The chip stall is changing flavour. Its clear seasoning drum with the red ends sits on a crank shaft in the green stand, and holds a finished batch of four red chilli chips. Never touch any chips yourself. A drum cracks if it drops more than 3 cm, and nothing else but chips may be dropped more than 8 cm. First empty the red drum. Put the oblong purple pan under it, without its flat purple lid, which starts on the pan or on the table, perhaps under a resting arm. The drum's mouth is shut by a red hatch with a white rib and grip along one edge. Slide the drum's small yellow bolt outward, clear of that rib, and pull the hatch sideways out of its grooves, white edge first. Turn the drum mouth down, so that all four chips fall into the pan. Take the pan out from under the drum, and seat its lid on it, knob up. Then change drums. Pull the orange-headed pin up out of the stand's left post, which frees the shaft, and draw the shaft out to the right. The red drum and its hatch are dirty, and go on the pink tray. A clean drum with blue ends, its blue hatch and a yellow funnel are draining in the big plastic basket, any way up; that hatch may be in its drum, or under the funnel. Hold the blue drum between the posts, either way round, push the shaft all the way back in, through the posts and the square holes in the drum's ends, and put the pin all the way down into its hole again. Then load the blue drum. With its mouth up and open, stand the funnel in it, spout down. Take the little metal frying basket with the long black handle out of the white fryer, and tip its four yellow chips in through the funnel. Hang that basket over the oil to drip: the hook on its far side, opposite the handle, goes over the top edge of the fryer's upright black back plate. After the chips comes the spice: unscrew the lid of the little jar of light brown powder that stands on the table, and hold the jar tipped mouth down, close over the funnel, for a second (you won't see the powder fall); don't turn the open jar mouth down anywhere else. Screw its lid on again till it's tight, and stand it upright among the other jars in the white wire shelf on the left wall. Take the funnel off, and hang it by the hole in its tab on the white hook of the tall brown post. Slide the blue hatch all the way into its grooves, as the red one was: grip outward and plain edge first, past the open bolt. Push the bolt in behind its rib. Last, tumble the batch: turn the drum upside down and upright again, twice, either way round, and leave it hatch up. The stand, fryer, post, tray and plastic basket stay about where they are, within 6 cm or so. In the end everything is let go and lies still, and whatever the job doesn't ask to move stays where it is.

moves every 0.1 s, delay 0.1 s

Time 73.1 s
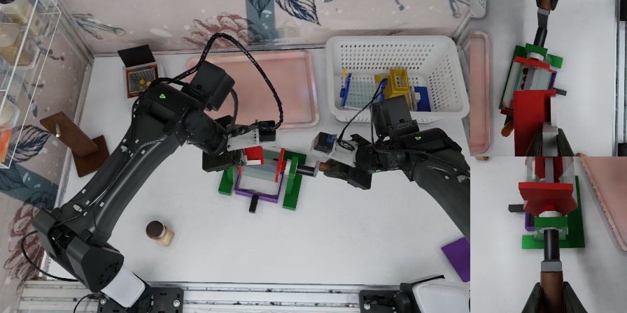C566 R538689319441580515526501596021 L493671319543590499502497400014

L488493547506488500490
L489495540505490500490
L488497541505490501490
L487498544506490501490
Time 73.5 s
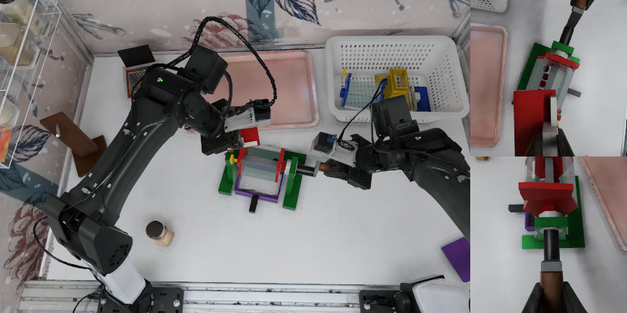C566 R538689319441580515526501596021 L491671330543590503511498401014

L486498551507488501490
L487498540506490502490
L487502539506490502490
L488504541506490502490
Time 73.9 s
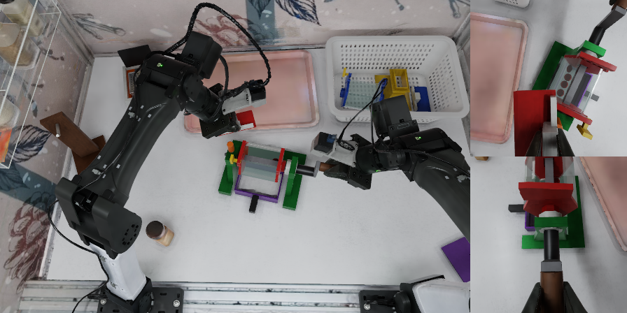C566 R538689319441580515526501596021 L489674341543590508520499402014

L487506546506489502490
L487512549506489502490
L488517547505489502490
L489516543506490502490
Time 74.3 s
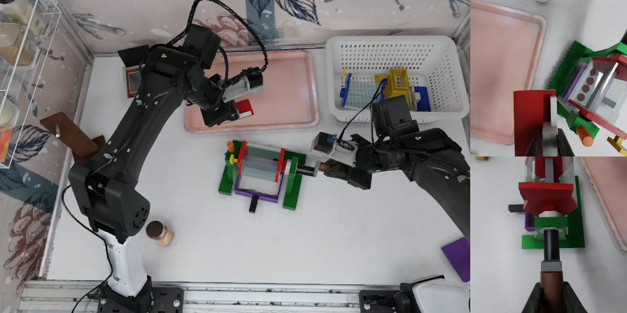C566 R538689319441580515526501596021 L488679352541591511528499404014

L491519542506490502490
L491522541506491502490
L492524541506491501490
L493527539506492501490
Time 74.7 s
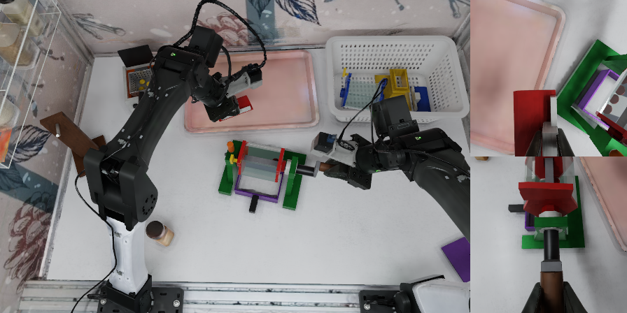C566 R538689319441580515526501596021 L488690361539591513535498406014

L493529537505492501490
L494531535505493502490
L493524529504494502490
L493525528504494502490
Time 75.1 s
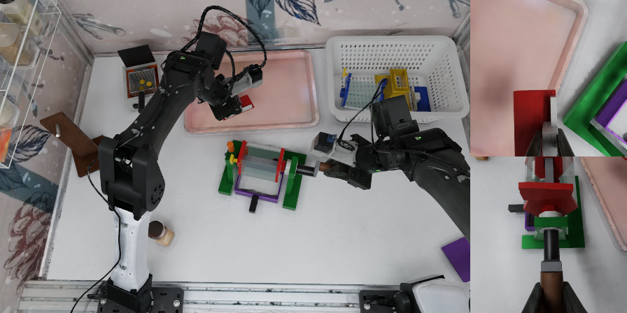C566 R538689319441580515526501596021 L488699367539591515539498408014

L493526530505494502490
L493527531505493502490
L492521528505494502490
L492516525505495502490
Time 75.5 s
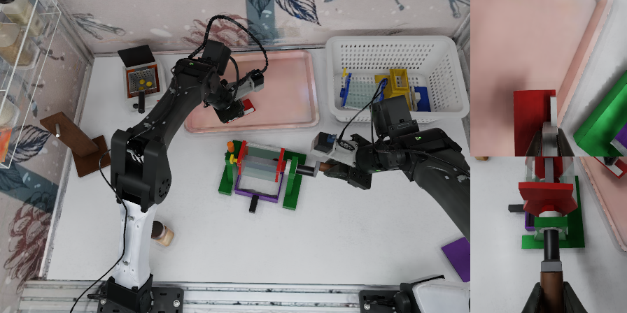C566 R538689319441580515526501596021 L489713372537592514543496410014

L492510525506495501490
L493507525507496501490
L492507523506496501490
L492504520506496502490
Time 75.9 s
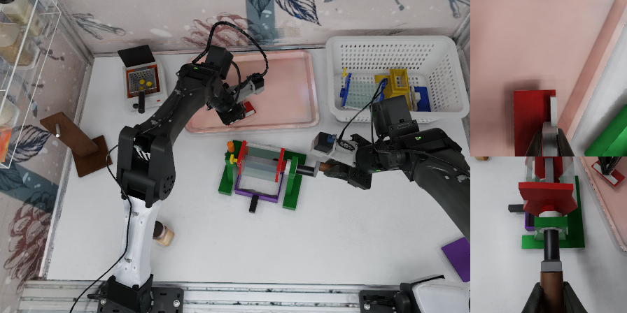C566 R538689319441580515526501596021 L489719374537592514544496411014

L491503518506497502490
L491501517506497502490
L491504515505497502490
L490507513504497502490
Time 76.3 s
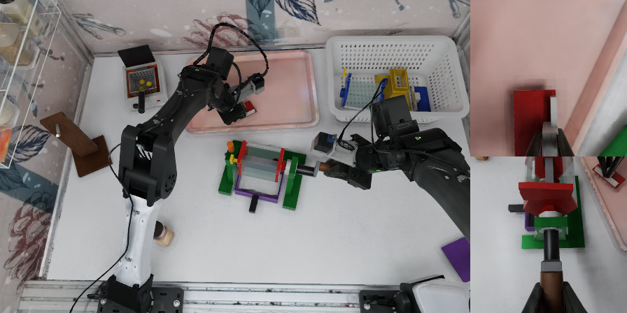C566 R538689319441580515526501596021 L490721376537591516545497411014

L490510511503497503490
L489511509502497503490
L489509509502497503490
L489506508502498503490
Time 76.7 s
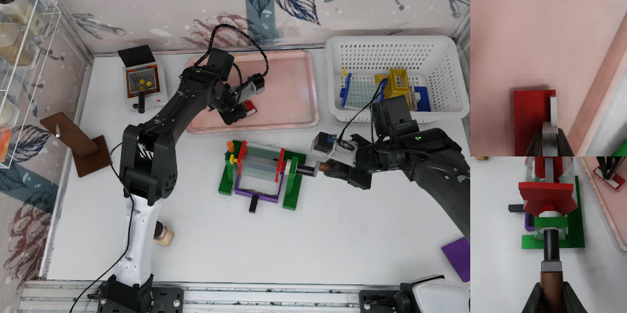C566 R538689319441580515526501596021 L490723377538591517545498411014

L489503508503498503490
L489503508503498503490
L489503508502498503490
L489500509503498503490
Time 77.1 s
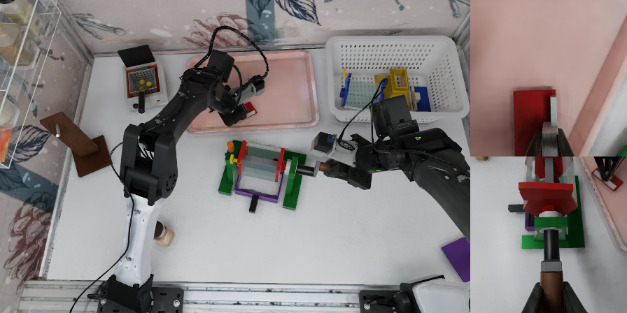C566 R538689319441580515526501596021 L490724377537591517545498411014

L490499510503498503490
L489499510503498502490
L490499510503498503490
L490499510503498503490
L490499510503498502490
L490499510503498502490
L490499509503498503490
L490499510503498503490
L490499510503498502490
R500500498 L490499510503498502490
R499500495 L490499510503498503490
R498501489 L490499510503498503490
R496502482 L490499510503498503490
R495505475 L490499510503498502490
R494509469496500501490 L490499510503498502490
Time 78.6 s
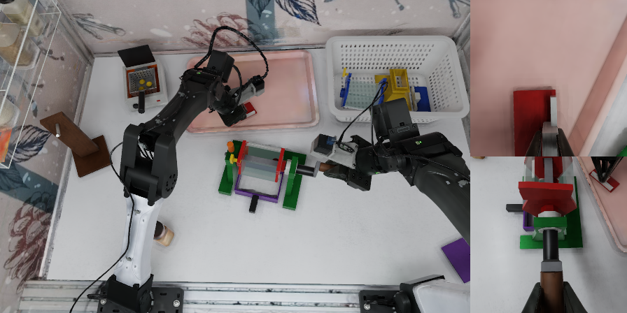C566 R538689319442579519527497596021 L490724377537591517546498411014

R493517467494500501490 L491499509503498502490
R493524466491499502490 L492499508503498502490
R494532467489499502490 L494499508503499502490
R494539471488499501490 L494499507503499502490
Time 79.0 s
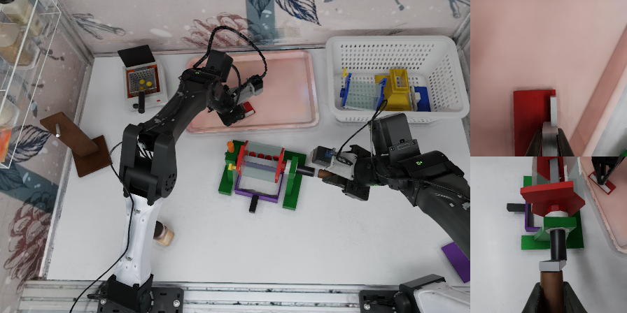C566 R537691314442578524527491596020 L489724377537591517546498411014

R496540480490500501490 L494499507502499502490
R498537492495500500490 L494499507502499502490
R501527503 L494498507502499502528
R502517507 L494498507502499501528
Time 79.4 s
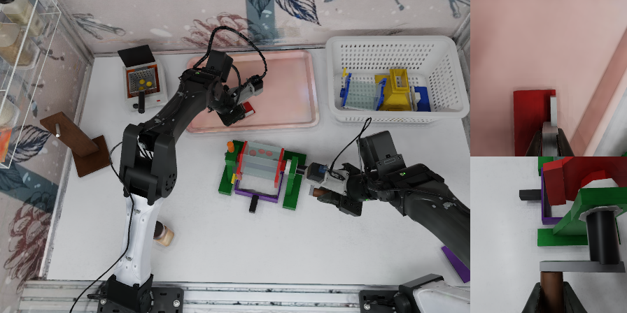C566 R536704309442580514527502596020 L489724377536591517546499411016

R502514507 L494497507503499501521
R502512507 L494497507502499501500
R502509506 L494497506502499501500
R502507505 L494497506
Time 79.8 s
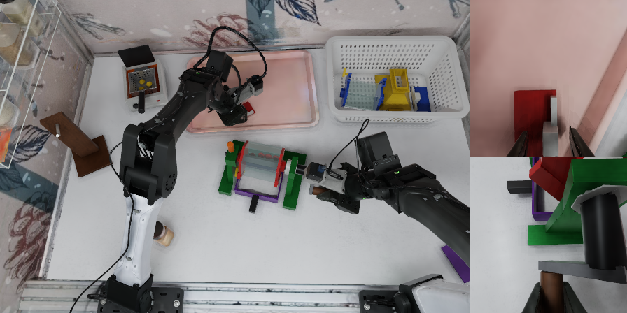C566 R536709311442580515527501596020 L489724378536591518546499411040

R502506505 L494497506
R501505504 L494497506502499502500
R501504504 L492492505
R501504503497500502490 L490486504502499502500
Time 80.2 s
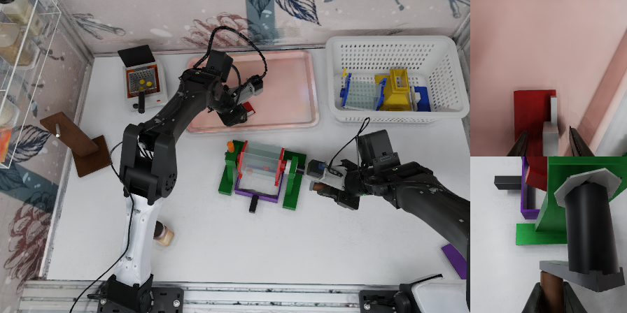C566 R537712315443580518527498596020 L489724377536591518546499411040

R502503503496500502490 L488473499503498501500
R501503503496500502490 L486459494504497501500
R500502500496499502490 L487456495504497500500
R500502499496499502490 L491444493506495499500
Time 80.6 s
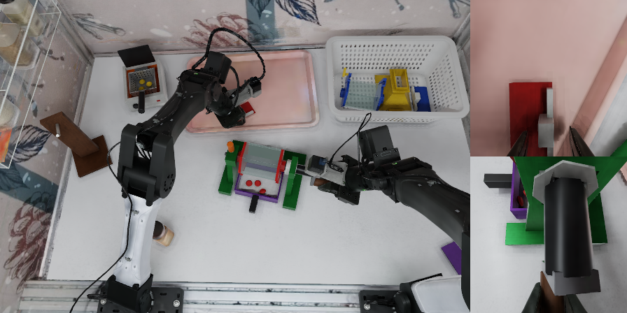C566 R538712318443580518527497596020 L487723375535592516547497412040

R501502499496500501490 L494440491507494499500
R501502501496500501490 L495440484506493499500
R500502500496500501490 L496451488506494499500
R501502501497500501490 L497451487506493499500
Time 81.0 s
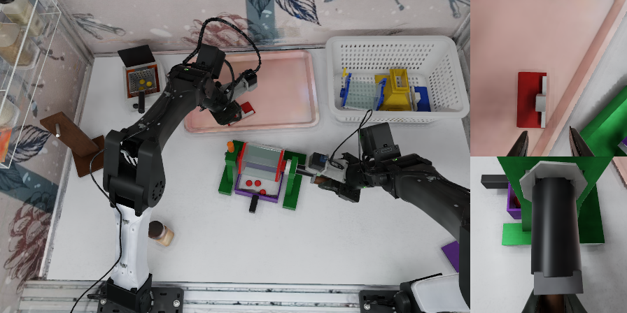C566 R538712320442580517527499596020 L485710372536591520551499414040

R501501502 L500452484506493499500
R502501504 L502448480506493499500
R501501504 L501453485506494499500
R501500505 L501450485506493499500
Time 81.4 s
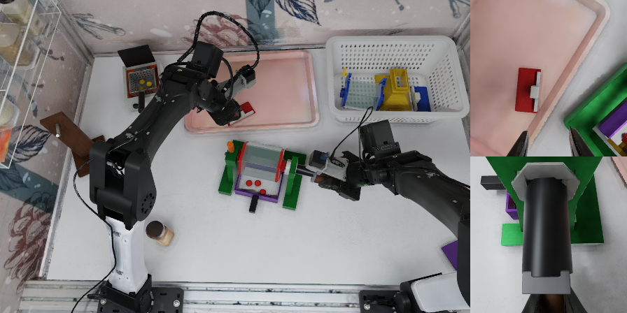C566 R539712320442580516527500596020 L486700367537590524556500417040

R502500506 L499452482505492499500
R502499508 L498451476504492500500
R502499508 L498458481505493500500
R502499508 L498457478505492499500
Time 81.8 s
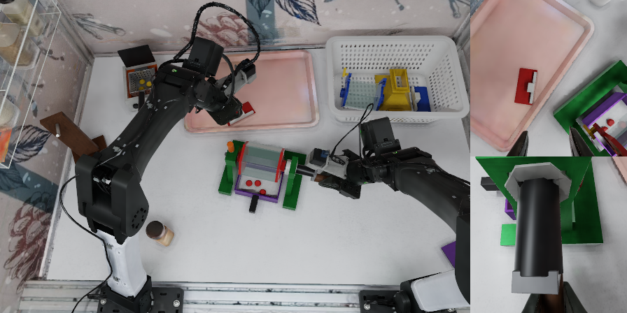C566 R539712321441579514527502596020 L487689362537588529560501420040

R502498509 L498460474505491498500
R502498511 L498460470504490498500
R502497511 L500459466506489496500
R502497511 L500460464506488494500
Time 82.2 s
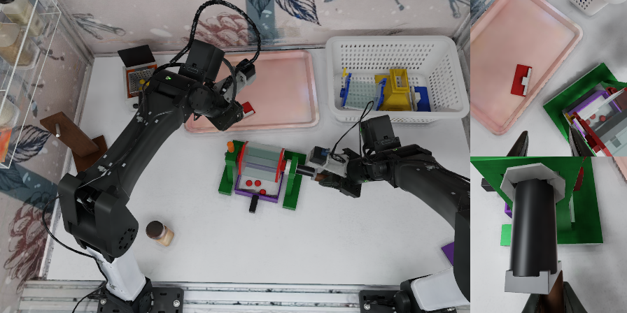C566 R539712321441579513527504596020 L488681355536588531564501424040

R502497510503500499490 L499465464506487494500
R502497510504500499490 L500469465507486493500
R502497510504500499490 L501473465507485492500
R501497510504500499490 L500477463507485491500
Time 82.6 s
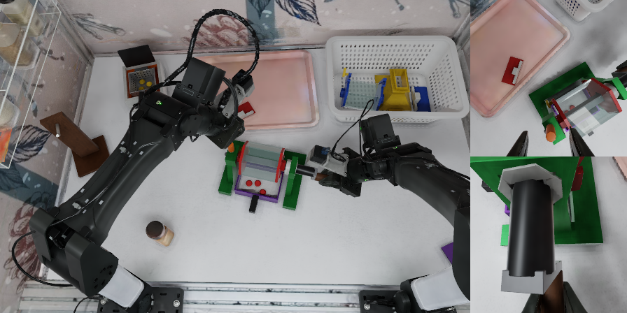C566 R539712321440579512527505596020 L489673340538585536572498431040

R501497510504500499490 L499478478507487493500
R502497510504500499490 L500482479508487492500
R502497510504500499490 L501487477508485492500
R502497510504500499490 L501493469508485493500
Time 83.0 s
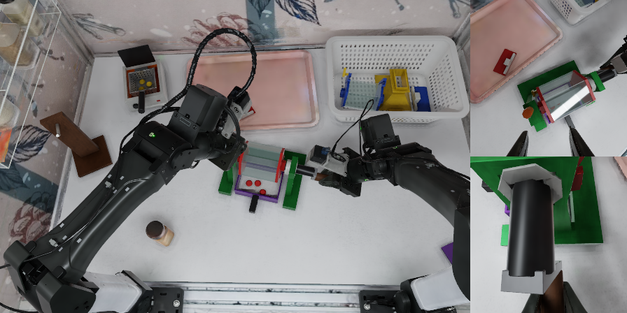C566 R539712321440579512527505596020 L489672328539583540578494438040

R501497510504500499490 L501494469509484493505
R501497510504500499490 L500497474511483492505
R502497510504500499490 L499501481510483493500
R501497507504500499490 L498508486511483494500
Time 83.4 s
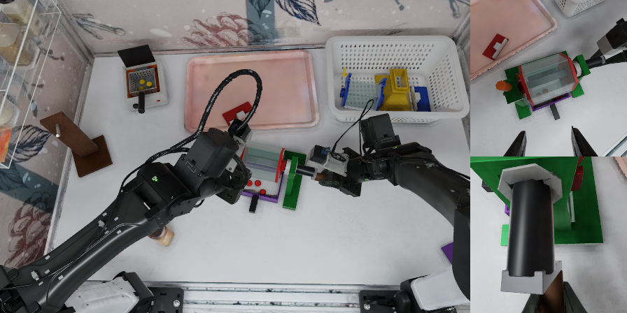C566 R539712321440579512527506596020 L491676314538581545583492444044

R500498503504500500490 L499512491512483494500
R499498500504500500490 L499515492512483495500
R500498499504500499490 L499517495513484495500
R500499499504500499490 L501517498513484495500
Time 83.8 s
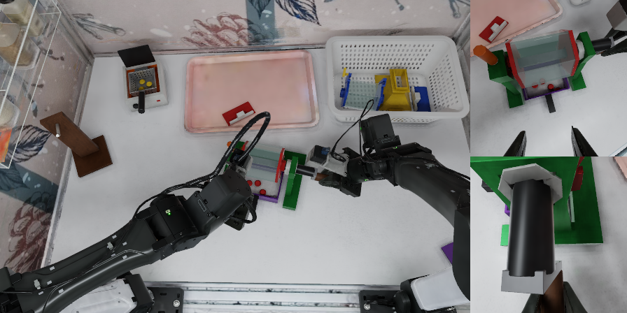C566 R539712321440579512527505596020 L491686305533579551588495452044

R500499498503500499490 L500520499513485496500
R500499498 L500509504512487495500
R500499498 L501512504512487496500
R500499498 L502518502512487497500
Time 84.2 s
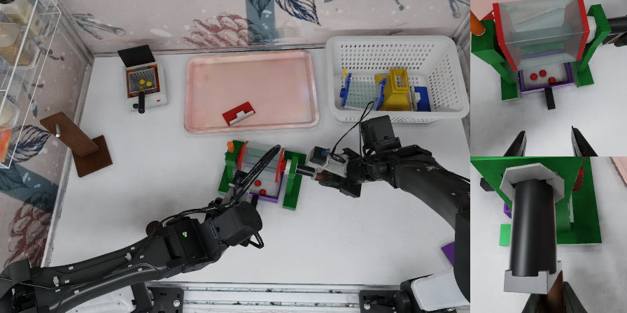C566 R539712321441579514527503596020 L491696301528577558591498460044

R500499498 L502525497512487498500
R500499498 L500519500510488498500
R500499498 L501512506511489496500
R500499498 L502507510511490495500
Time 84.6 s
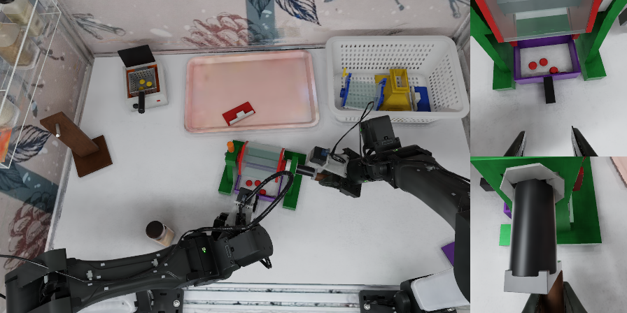C566 R539712321441579514527503596021 L492707297521575563594502466044

R500499498 L502508509510491496500
R500499498 L501507508509492497500
R500499498 L501503508508493497500
R500499498 L500500508508494497500
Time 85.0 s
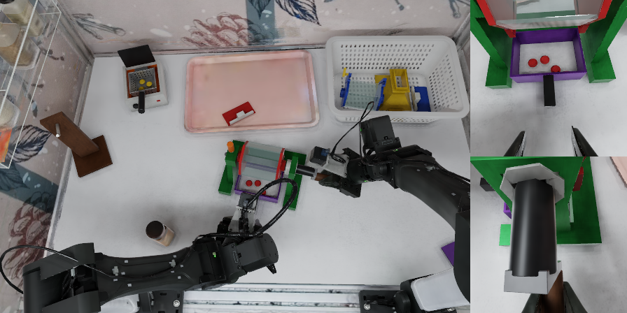C566 R539712321441579514527503596021 L493713298519572566596502471044

R500499498 L499498509507496497500
R500499498 L499498511507496498500
R500499498 L499497512507497499500
R500499498 L499498514506497500500
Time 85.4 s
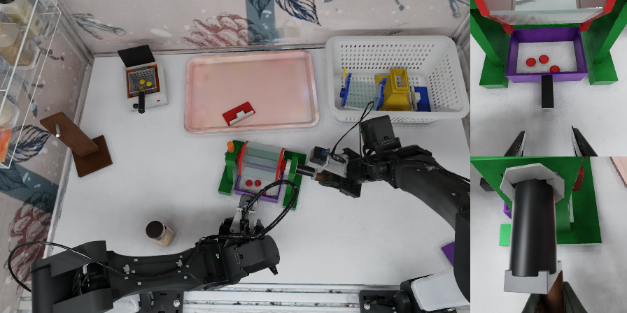C566 R539712321441579514527503596021 L494716298519571568596500472044

R500499498 L498497513506497500500
R500499498 L496495512506497500500
R500499498 L496494510506498500500
R500499498 L495494509505498501500
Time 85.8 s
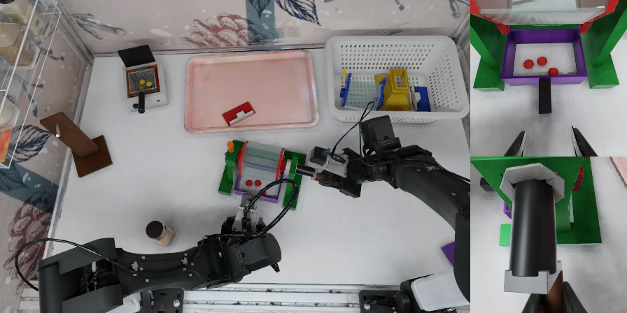C566 R539712321441579514527503596021 L495717299520570568596499473044

R500499498 L495494508505498501500
R500499498 L495494508505498501500
R500499498 L495494508505498501500
R500499498 L495494507505498501500
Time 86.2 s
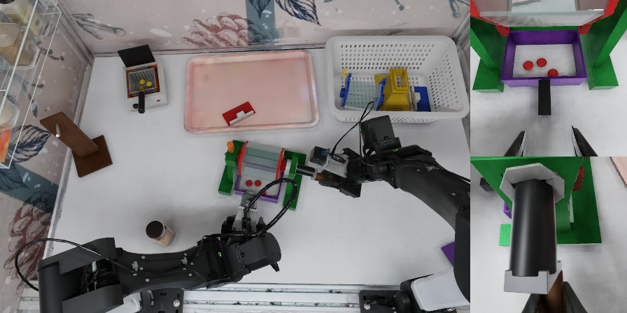C566 R539712321441579514527503596021 L495717300520570569596499473044

R500499498 L494494507505497501500
R500499498 L494495507505497501500
R500499498 L494495507504497501500
R500499498 L494495507505497501500
R500499498 L494495507505498502500
R500499498 L494494507505498502500
R500499498 L494494507505497501500
R500499498 L493494507504497501500
R501498500 L494494507504497501500
R501498502 L494494507505497501500
R502497509 L494494507505498501500
R504496515 L493494507505497501500
R506491522 L493495507504497501500
R506487528503500500490 L494494507504497501500
